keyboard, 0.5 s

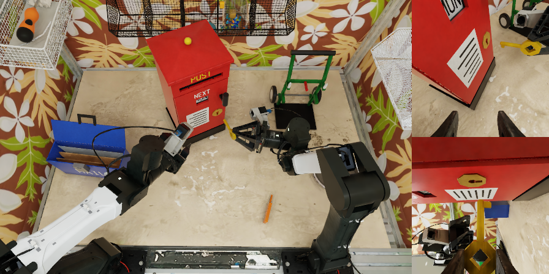R 82 713 371, -98 1 19, 0 100 -4, 33. L -82 676 327, 44 50 75, 77 22 -60, 45. Camera 855, -1 89 45, 100 2 0

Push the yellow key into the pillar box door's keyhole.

R> a7 w6 q1 x7 L> x1
